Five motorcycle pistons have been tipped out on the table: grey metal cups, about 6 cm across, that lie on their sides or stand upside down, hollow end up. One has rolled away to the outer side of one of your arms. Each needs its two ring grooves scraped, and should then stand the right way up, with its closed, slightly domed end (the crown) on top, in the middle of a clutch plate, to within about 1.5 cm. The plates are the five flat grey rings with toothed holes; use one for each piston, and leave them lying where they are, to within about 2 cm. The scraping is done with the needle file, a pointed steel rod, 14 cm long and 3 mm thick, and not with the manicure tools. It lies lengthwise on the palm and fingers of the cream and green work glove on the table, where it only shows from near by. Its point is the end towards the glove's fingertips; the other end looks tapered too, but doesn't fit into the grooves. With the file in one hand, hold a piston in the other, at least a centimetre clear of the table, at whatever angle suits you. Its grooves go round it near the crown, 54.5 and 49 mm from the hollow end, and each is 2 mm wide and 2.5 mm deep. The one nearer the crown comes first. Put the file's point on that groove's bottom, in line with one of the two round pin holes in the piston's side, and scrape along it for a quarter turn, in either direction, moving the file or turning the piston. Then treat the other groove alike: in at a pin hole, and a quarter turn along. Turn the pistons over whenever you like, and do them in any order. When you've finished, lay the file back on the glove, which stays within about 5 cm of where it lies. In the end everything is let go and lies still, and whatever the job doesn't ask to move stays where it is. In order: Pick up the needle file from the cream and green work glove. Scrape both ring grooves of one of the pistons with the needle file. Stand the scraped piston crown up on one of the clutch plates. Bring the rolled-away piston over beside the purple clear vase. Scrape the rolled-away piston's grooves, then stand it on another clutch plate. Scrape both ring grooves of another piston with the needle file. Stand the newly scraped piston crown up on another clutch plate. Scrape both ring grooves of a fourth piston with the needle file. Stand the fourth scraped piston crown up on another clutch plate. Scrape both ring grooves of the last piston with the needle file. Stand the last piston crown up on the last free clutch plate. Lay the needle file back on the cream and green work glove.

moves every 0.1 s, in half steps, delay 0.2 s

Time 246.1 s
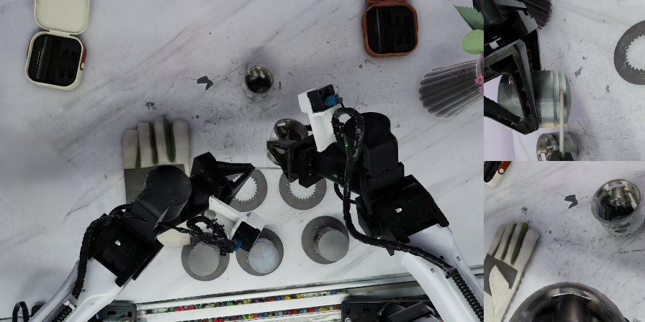C587 R515680272439567542579546541059 L502676258577551540479578441002

R523504488488528477490 L461498539510456521499
R523506486488528477490 L463492539513456519499
R523510484488530475490 L465488541513456519499
R523510484488530475490 L467480544515456517499
R523510486488530475490 L469476544517456517499
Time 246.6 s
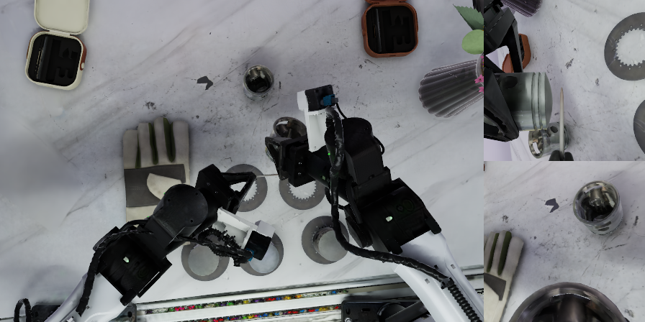C587 R516679273452573548588539529059 L502678255569557545478576439002

R525514488486530475490 L469472544519458515499
R525518488486528475490 L468472546517458515499
R525524486486524477490 L466472546517460513499
R525524484488518479490 L468472548517464511499
R523520484489514481490 L466474548515466509499
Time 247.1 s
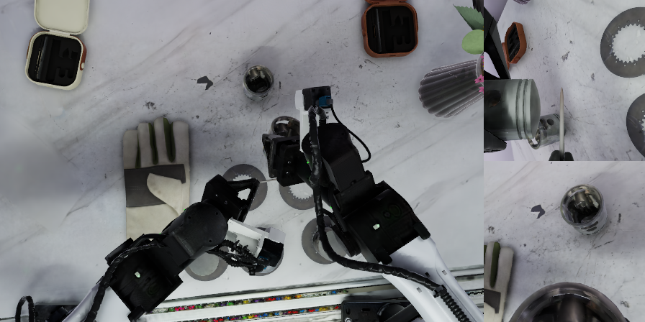C587 R515677273464577552593533516059 L504677252561560551477575438002

R521518486489510483490 L468476550515468509499
R519516485491508487490 L470476550515470507499
R517516485491506487490 L470478550515472507499
R517516485491506487490 L468482550515474507499
R517516485491506487490 L466484550514474507499
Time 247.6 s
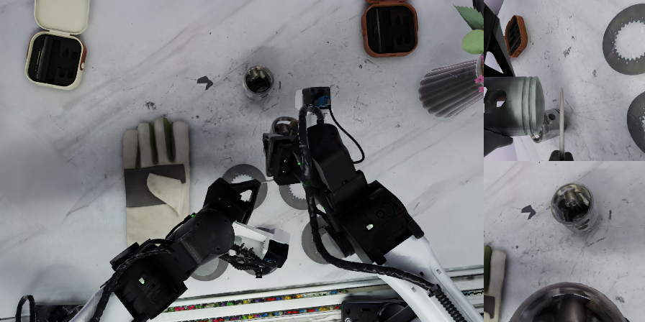C587 R515677273468579552594531512059 L504677252559561553478575438002

R515514487493504489490 L466486550514474507499
R515514489495504492490 L466486548514474507499
R513512489495502492490 L466484550514474507499
R513512489495502492490 L466484550514474507499
R511512489495502492490 L468484548514474507499
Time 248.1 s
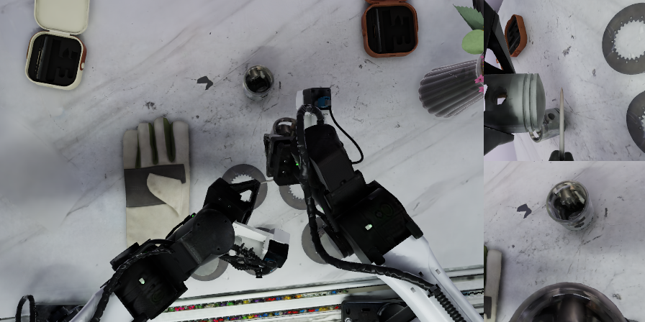C587 R516677273470580552595529511059 L504677252559561553478575438002

R509508493496502494490 L468484550515474507499
R504504496 L471484544514476507499
L475488538512480507499
L478494530510482507499
L482500521506486506499
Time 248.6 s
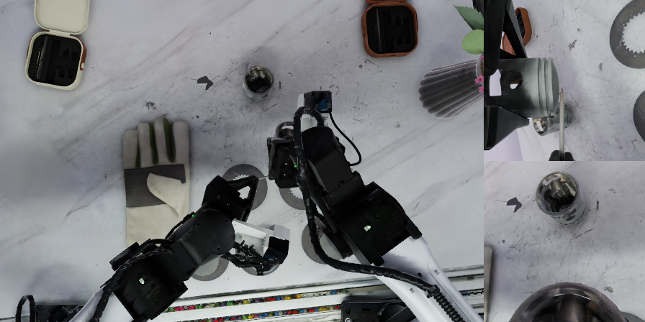C587 R518679271474582550596525509059 L503675255556560558480577439002

L487502517506490504499
L493500512504494502499
R498502498 L497498508
R498502498 L500496504
R498502498 L502496502
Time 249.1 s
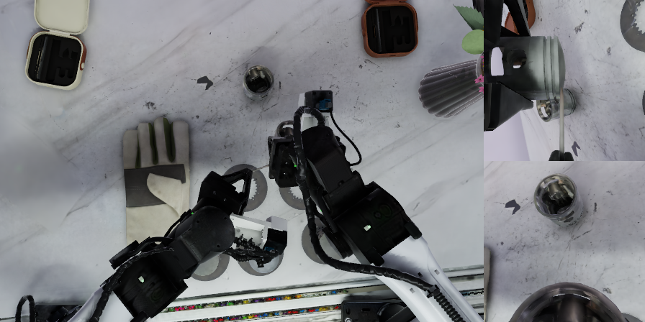C587 R518679272474582551596525508059 L500676257550561562480578440002

L504496502
R498502498 L504496502
L504496502
L504496500
L504494500
L504494500
L504496500
L504496500
L504496500
L504496500
L504496500
L496496500
L490496497
L484494497502498496499
R500504496 L480496494
R500504496 L477494492
R502504496 L479494490
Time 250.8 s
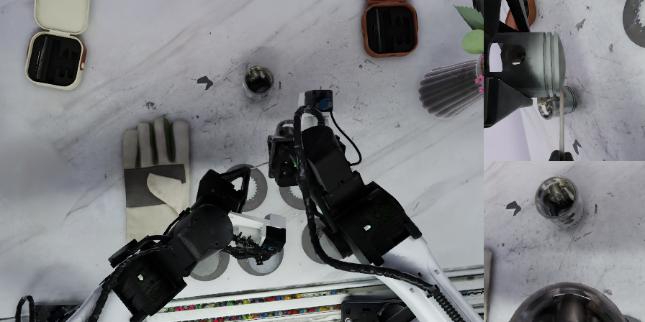C587 R518678272474582552596525509059 L500676258551560562481578440002

R502504496 L483496491
R502504496 L487500489
L485516485494500506499
L483526483491500507499
L483528483491500509499
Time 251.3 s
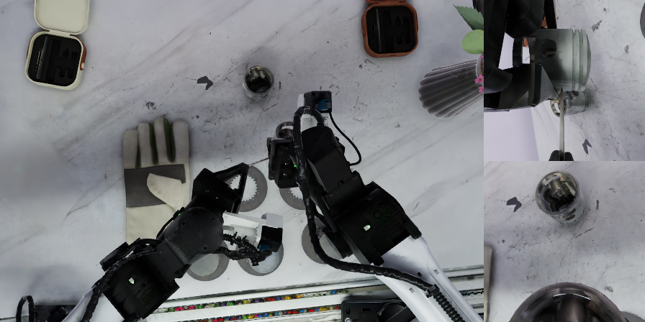C587 R518679271473582550596526509059 L499671259553555565486581443002

L485526485491500509499
L491520489493500508499
L494512494
L498506496
hold
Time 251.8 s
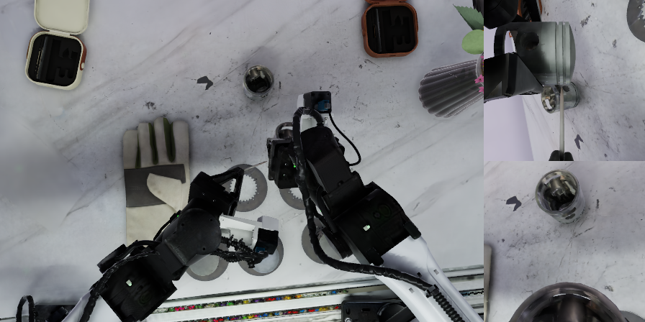C587 R517679271473582550596526509059 L497675257551559563483579441002

hold
hold
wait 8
R486490503505482512490 L502494498501512490499
R470484502508466525490 L506490496499526484499
R466478497513448537490 L504494506500536478499
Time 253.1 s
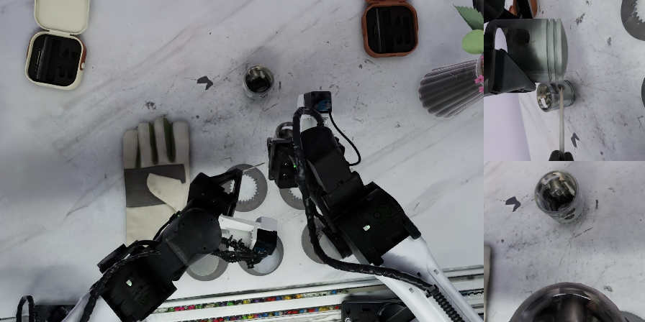C587 R517679271474582551596525510059 L497675256551559563482578440002

R466464495517440545490 L505498514500542474499
R470456494522434552490 L507508519500546472499
R467450491524428554490 L511514517500550472499
R469454488522426556490 L516526521500550474499
R473456484522426556490 L520532524498550476499
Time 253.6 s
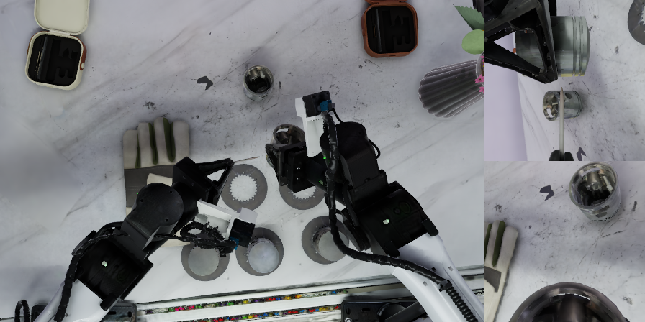C587 R516681270444572542583543536059 L493675262568551553486579441002

R477464482520432552490 L522532524498546476499
R481478481516436547490 L524526524498542478499
R483486481511444541490 L526508524500534478499
R487486483507452537490 L526498526504530480499
R491484489506466529490 L525494518503522484499
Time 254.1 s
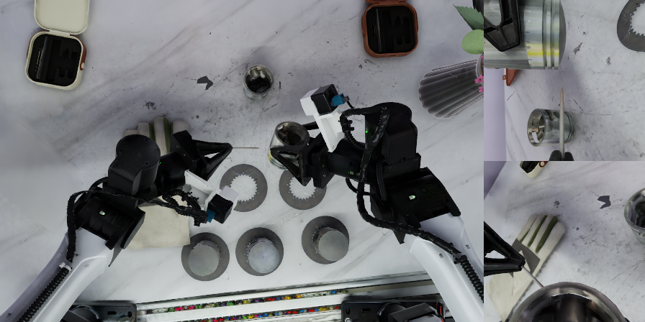C587 R515679270418552525554556562059 L493684269582546535484577438002

R494478496504476522490 L521500510503516490499
R494470500505484518490 L518500499502512494499
R494470502505486516490 L514498495502510496499
R494474500503488516490 L512498497502508498499
R494476500501490514490 L510500499500508498499
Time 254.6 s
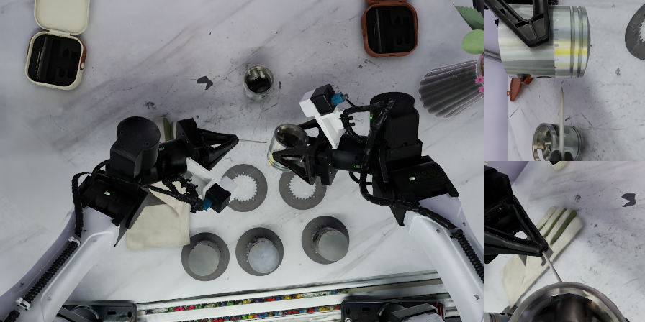C587 R515680269413546516544559568059 L496684271586540530484578440002

R496476500501492514490 L508502499500506498499
R496476500501492512490 L508500499500506498499
R496478500499492512490 L508502499500506498499
R496484498499492510490 L508502501500506498499
R496492494498494506490 L506502500
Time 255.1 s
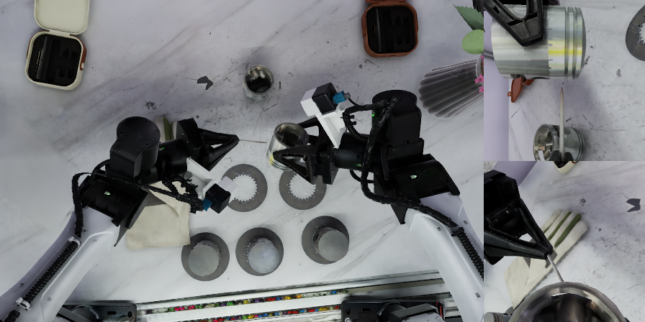C587 R515678270411543515540559570059 L496684271587540529484578440002

R499498492 L502504500
R498502494
R500502496
R500504498
hold
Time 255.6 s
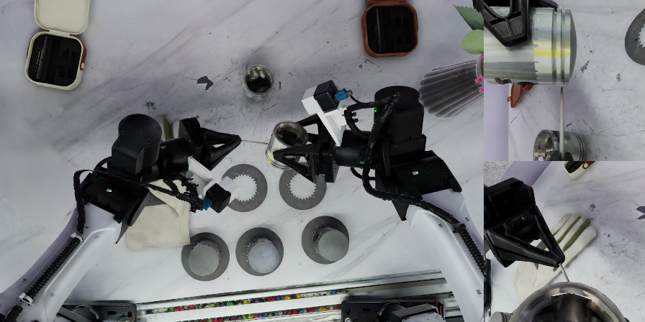C587 R514677269409540512536561571059 L497684271588539527483579440002

hold
hold
hold
L500500500506502502499
L500500498512506503499
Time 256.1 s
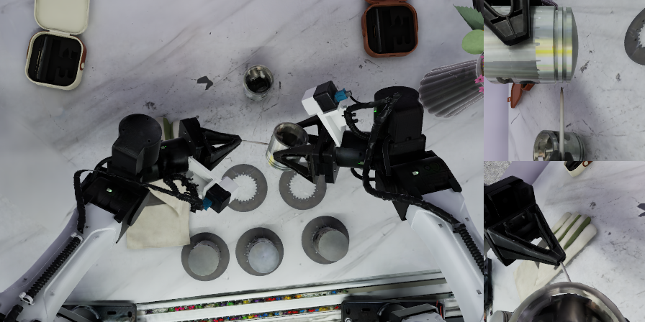C587 R514677269409540512536561570059 L497684271588539527483579441002

L502498498512506503499
L502498496508506503499
L502498494504506500499
L503498492500506498499
L503498492508508501499
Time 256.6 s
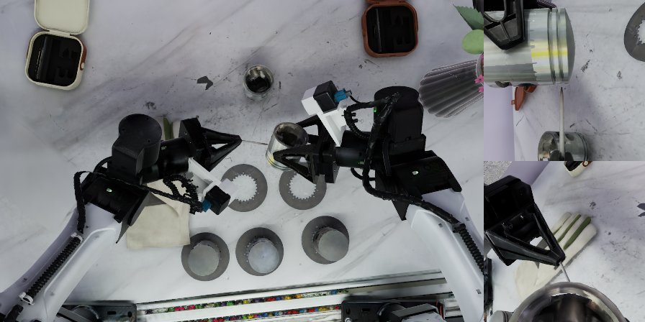C587 R514677269409540512536561570059 L497684271588539527481582445002

L502498494518512503499
L502498494516512503499
L502498494512508503499
L502498494488500497499
L502500494469492492499
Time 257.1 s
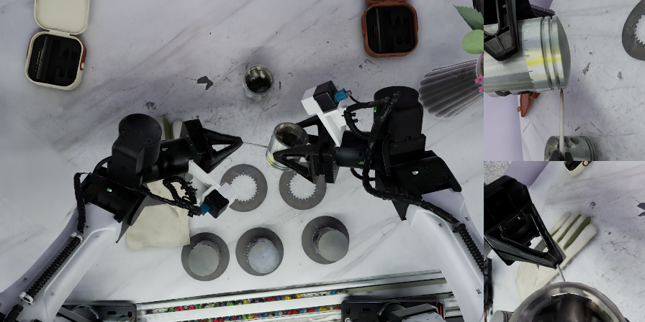C587 R514677269409540512536562570059 L497683270589538525477585452002

L500500496476492494499
L500500498488496497499
hold
hold
hold
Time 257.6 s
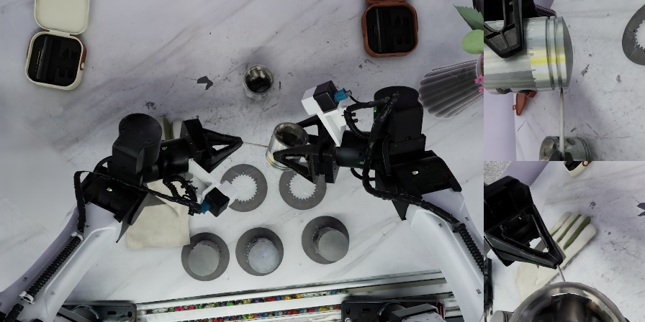C587 R514677269409540512537562570059 L497684270589538525480582446002

hold
L498498494490494499499
R500498502 L497496490484488499499
R500500504502504498490 L497496490486488501499
R502502504500506496490 L497494488492490501499
R504502504499512492490 L497492486498490504499
R506504504497516490490 L497492484500490506499
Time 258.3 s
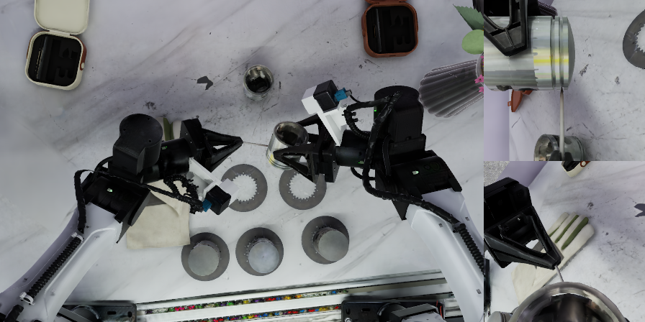C587 R515677270410541514538560570059 L497684270588539526483579441002

R506502502495520488490 L497490482501488508499
R502498496495522486490 L496488480501488510499
R501498492495524484490 L496490478501486510499
R499500490495524484490 L494494477501486512499
R501504490493524483490 L496496478501484512499
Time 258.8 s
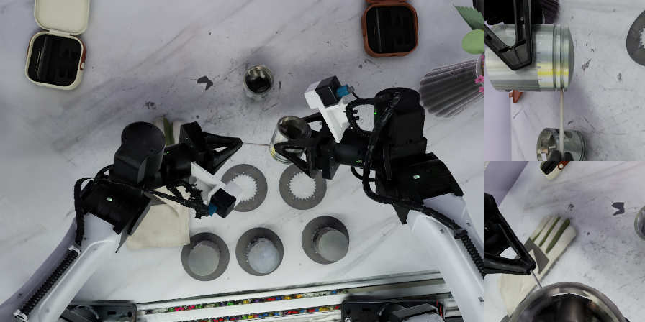C587 R516678272416549523551558564059 L497681269585542533483579441002

R503506490493524483490 L496496478499486512499
R505506490491524483490 L498496476499486512499
R505506488491524483490 L498496476501486510499
R505506488491526483490 L498494476501486510499
R503502490493524485490 L498494478501484510499
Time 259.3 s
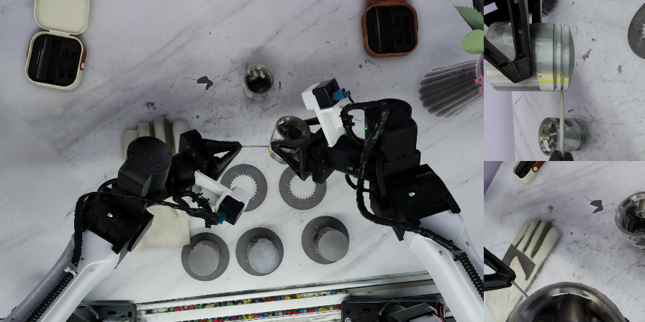C587 R516678273426558533565553554059 L497680267578548540483578440002

R503500490493524485490 L498492480501484510499
R505498492495524486490 L498488480503484510499
R503494492495526484490 L497486482503484510499
R502490494497526484490 L497484486505484508499
R502486496497526486490 L497482490507482509499
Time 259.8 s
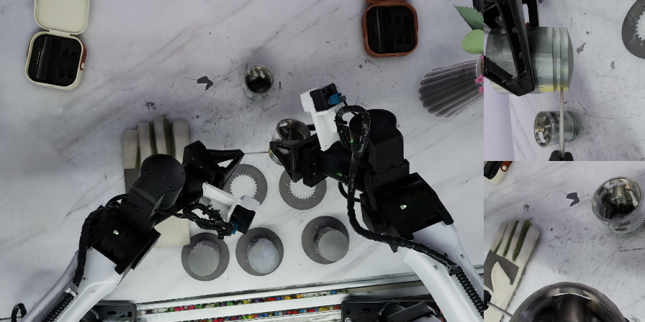C587 R517680272438567539577547542059 L498680264571553546481577439002

R504482498497526486490 L499478490507482509499
R504482498497526486490 L499476490507482509499
R502480500499526488490 L499474492507482509499
R502480502499526488490 L498474494507482509499
R502482502499526488490 L501474492507482509499
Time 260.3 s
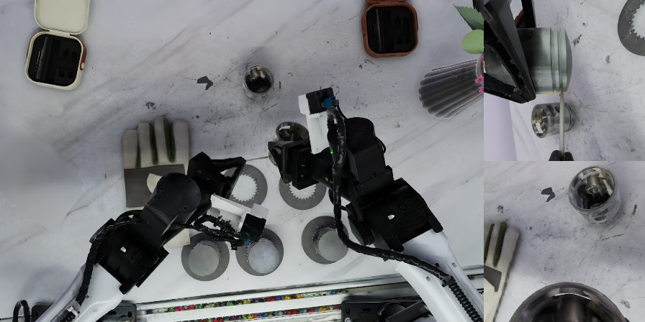C587 R517681271452576544588539529059 L498679261563557552481577439002

R500484502499526488490 L501474492506482506499
R498486504501526488490 L501476490505482508499
R496490504501522490490 L503478490506486506499
R496490506501520492490 L505476490506488504499
R493488508500516494490 L505476490506492502499
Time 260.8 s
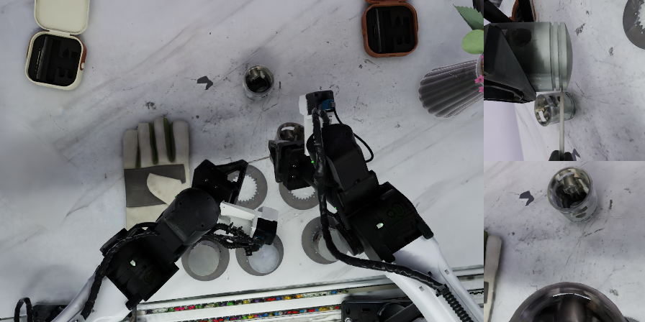C587 R518680271466581548594530516059 L499678260554560559482577439002

R491488507502512496490 L507476492504494500499
R491488507504508500490 L507478492
R492488505504506502490 L509478493
R494490506504504502490 L506480494
R496490504504504500490 L504482496
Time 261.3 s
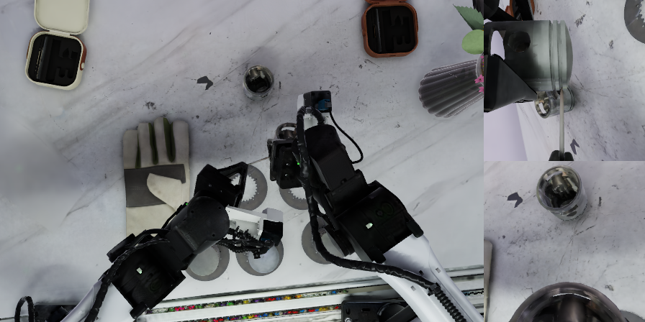C587 R518680271472583549596527511059 L499677259550561562482577439002

R498492504 L502482496504500498499
R500494504504504498490 L502482498
R500494504 L502482498
R498494504 L502482498
R498494504 L502482498
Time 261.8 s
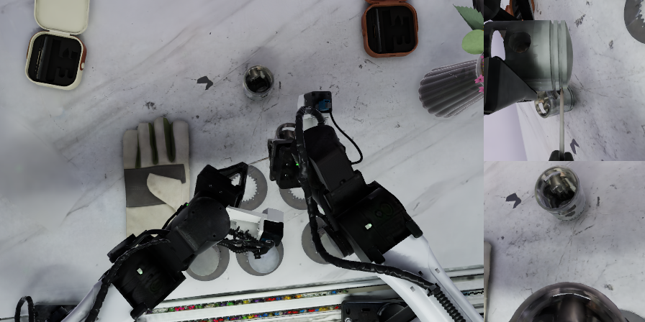C587 R518680271473583549596526510059 L499677259550561562482577439002

R498494504 L502482498
R500494504 L502482498
R500496504 L502484498
R498496502 L500488498
L500492500
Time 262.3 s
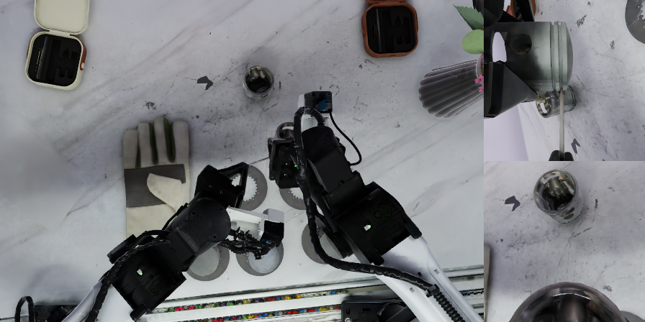C587 R518679271474582550596525509059 L499676259550560562482577439002

L500496502
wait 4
L502498498
L502498494502498498499
L502498494
L502500496
hold
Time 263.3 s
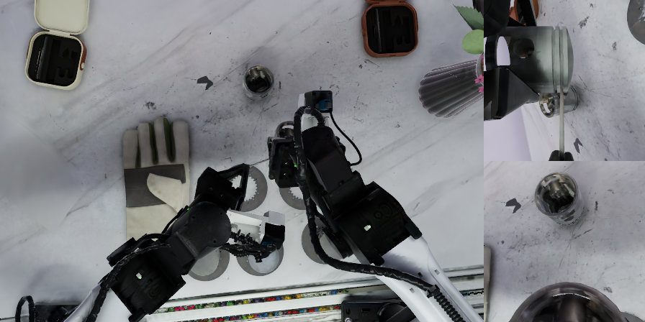C587 R518679271474582551596525509059 L500675258550560563482578440002

hold
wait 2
L500504502
L502504502
hold
hold
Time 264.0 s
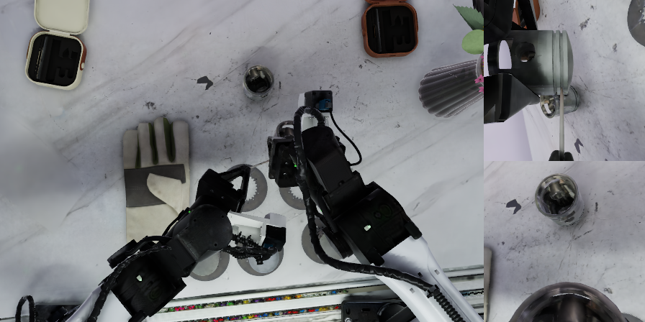C587 R518679272474582551596525509059 L500675258550559563482578440002

hold
hold
hold
hold
hold
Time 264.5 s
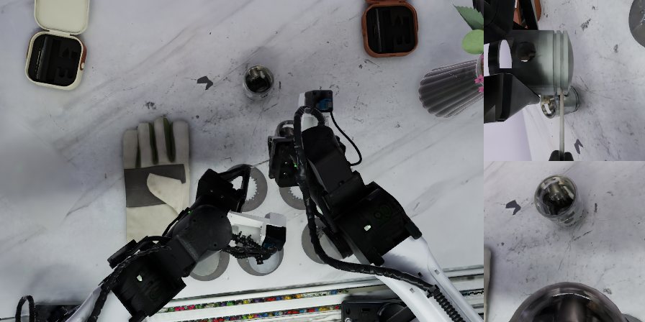C587 R518679272474582551596525509059 L500675258550559563483579440002

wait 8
R500502498
R500502496
R498502498
R498502498
R500502498
hold
hold
hold
hold
hold
L494498498
R498502496 L488496497
L482494497
L478492494
L477492492
L481492493
L482492495
R506500502 L484492495
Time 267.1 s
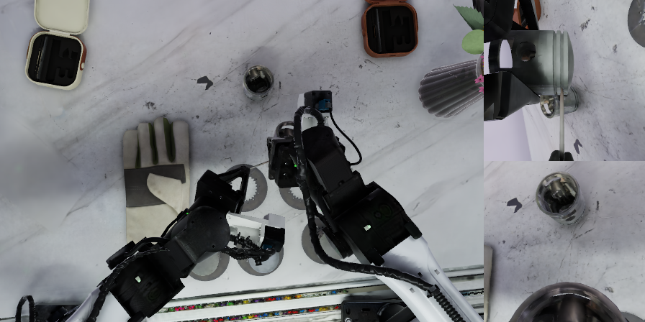C587 R517679271473582550596526509059 L499675258551559563484579440002

R506500502 L484492497
R506500502 L484492497
R506500502 L484492497
R506500504 L486492497
R506500504 L490494497
R506498504 L494500498
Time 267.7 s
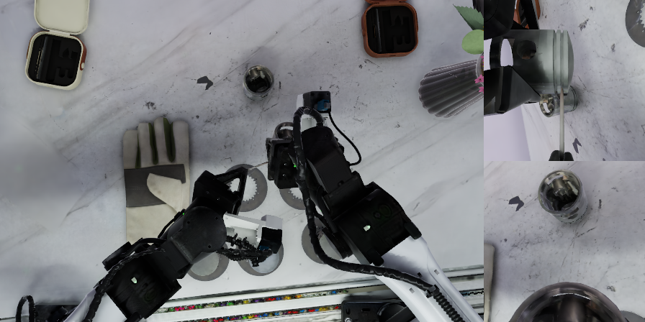C587 R517679271472582550596526509059 L498674257551558563484579441002

R504496504 L496510498498500506499
R504496504 L496514498496500506499
R504498504 L498512498
R504496504 L500508500
R504498504 L502504500
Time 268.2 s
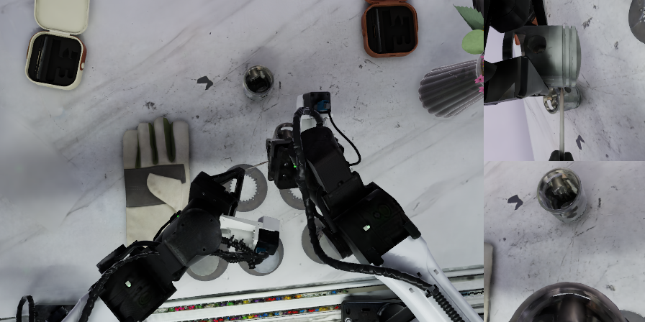C587 R517679271473582550596526509059 L497673257551558563483579441002

R502498504
R502498504
L502500502
L502498502
L502496502
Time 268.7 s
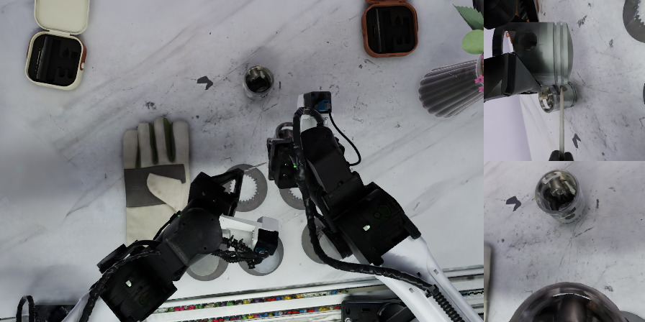C587 R517679271474582550596526509059 L497674257550560562482578440002

L502494502
L502494502
L502494502
L502496502
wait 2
R484490501505482512490 L502494498501512492499
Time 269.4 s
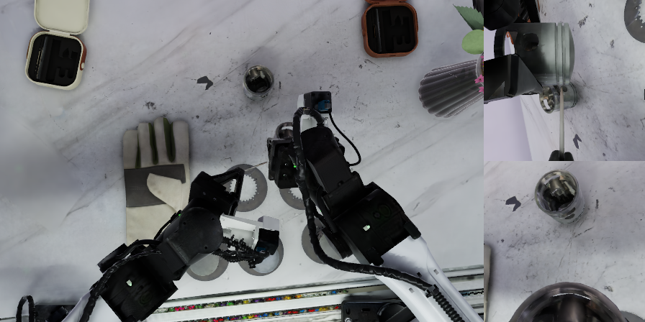C587 R518679271474582550596525509059 L497674257551560563482578440002

R470482502508466523490 L504490496501524484499
R464480495513448535490 L502494504500534478499
R467472489517438545490 L500500506500542474499
R469466486518432550490 L501508510500546472499
R465460483522428554490 L505512510500550470499
R465460479522426554490 L511524513498550470499
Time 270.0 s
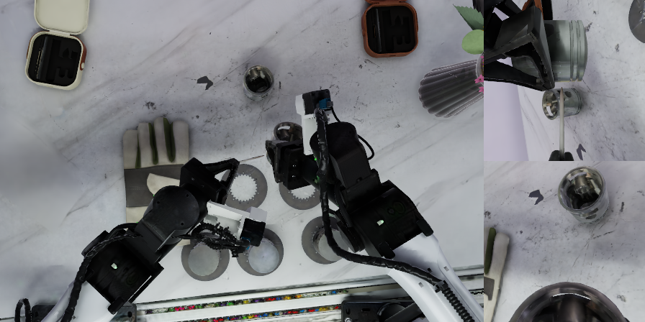C587 R517680271451575545587539529059 L494673262563554555484579440002

R470464474522424554490 L513532513498550472499
R474468474520430552490 L517532513498546474499
R476478476516434549490 L519526511498542476499
R480492474509444541490 L521514510500536478499
R484494475505452537490 L523500514502530478499
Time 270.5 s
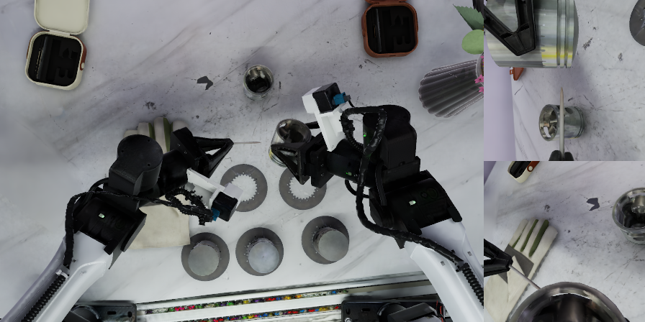C587 R516677271421554530560554559059 L493683270580547538483577438002

R487490481504464528490 L522492506503522484499
R491486487504474522490 L520492500503516488499
R491482491505480518490 L515492489503512492499
R489478491503484514490 L513492485502510494499
R489476491503486514490 L509496483500508496499
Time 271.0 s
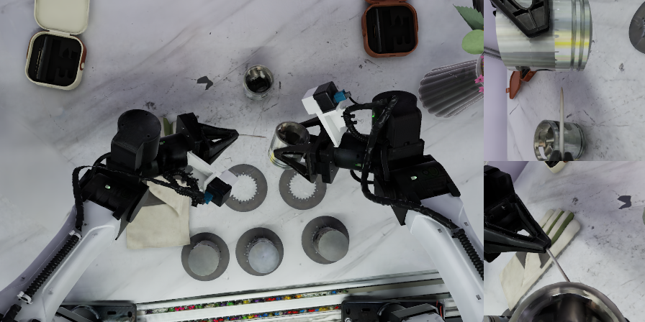C587 R516680270413546517545559567059 L496684274586541530484578439002

R491478491501488512490 L509498485500508496499
R491482489499490512490 L507498486500506496499
R491482489499490512490 L505498486500506496499
R493486491497492512490 L505500486498506498499
R494488494497492508490 L505500486498506498499
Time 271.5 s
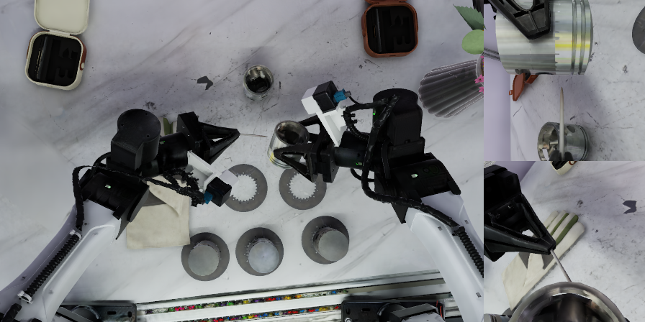C587 R515678270411544516541559569059 L496683274586540530484579440002

R496492496500496506490 L503502486498506498499
R498496496 L503502488
R500502494 L501504490
R502502496 L501504492
R502504496 L500504494
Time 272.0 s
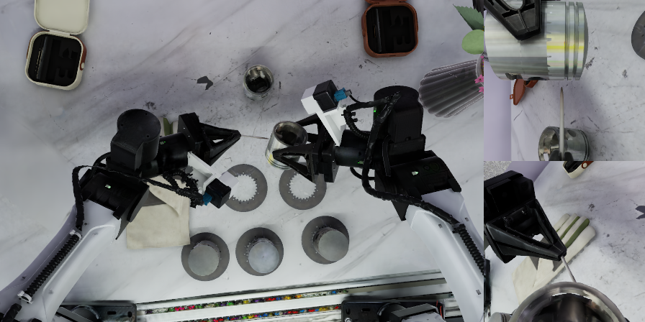C587 R514676270409540513537561571059 L497683273588539528484579440002

R502504496 L500502496
R502504496
R502504498
hold
hold
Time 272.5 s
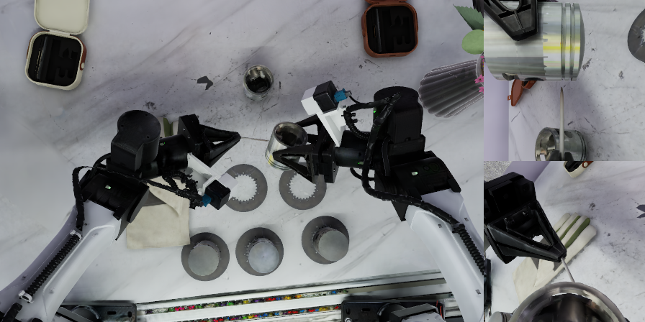C587 R514677269409540512537561570059 L496684272588540528484578440002

hold
L500498500502502500499
L500498500504502500499
L500496498
L502496494502504498499
L503494492500506498499
L505494490498506496499
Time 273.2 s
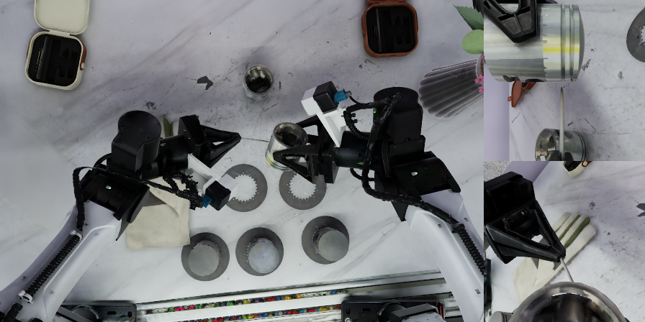C587 R514677269409540513537561570059 L497684272588540527483579441002

L503494492508508501499
L502494496518510503499
L502494496516510503499
L502494496510508501499
L502494494490500495499
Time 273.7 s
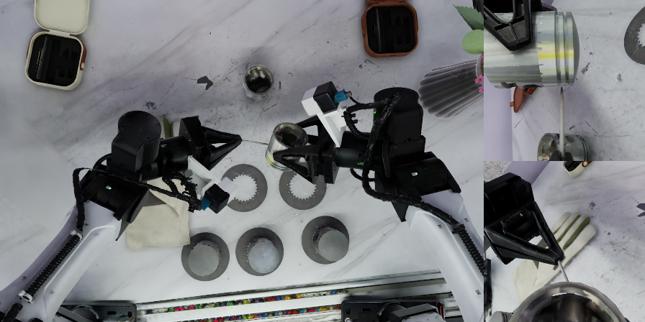C587 R514677269409540513537561570059 L497683271589539525480581446002

L502494494471494490499
L502496496479494492499
L500496498490498497499
L500496500
hold
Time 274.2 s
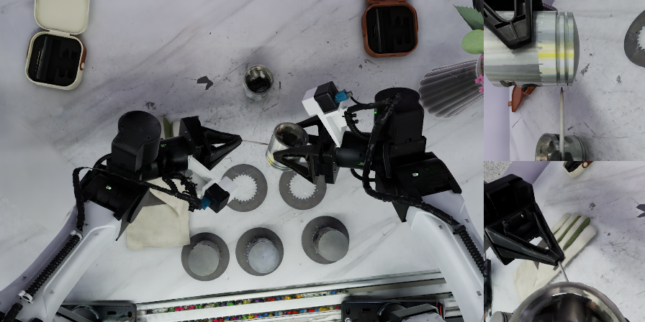C587 R515677269409540513537561570059 L497683271589539525482579441002

L500496498
L500496498
hold
L500496498
hold
L502496500
L502494500
L502494500
L502494502
